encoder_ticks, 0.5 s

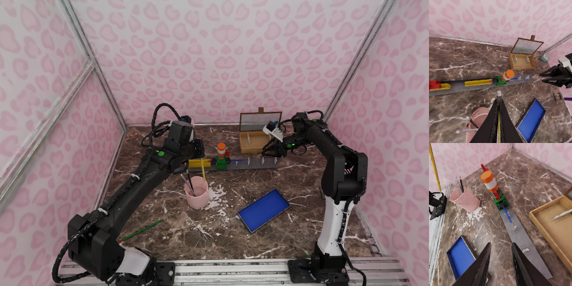R joints 1 122 103 -63 -52 -55, 437 -168 150, 8 80 -60, 88 -34 -34, 36. L joints -26 83 76 -33 -1 -26, 375 116 266, 69 -34 -64, -15 -93 33, 5. Camera -117 58 883, 63 0 -77, -1 -100 -1
2059,3438,3224,1331,1459,1419,36,1749,2988,2910,1672,2042,1748,5

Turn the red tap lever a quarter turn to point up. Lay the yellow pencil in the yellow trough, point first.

1841,3102,2920,1419,1585,1537,37,1837,3063,2915,1629,1959,1243,0
